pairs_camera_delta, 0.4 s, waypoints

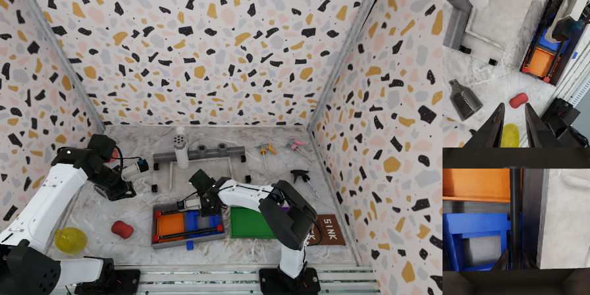R -77 242 883, -32 46 83, -17 -89 42, 23. L -307 149 745, 27 49 83, 51 66 -55, 30. Camera 873, 1 -64 -77

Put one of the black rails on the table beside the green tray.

R: position x=+2 y=+5 z=+2 rotation rx=-1.0 ry=+0.3 rz=-0.3 grip=-23 | L: position x=+0 y=+0 z=+0
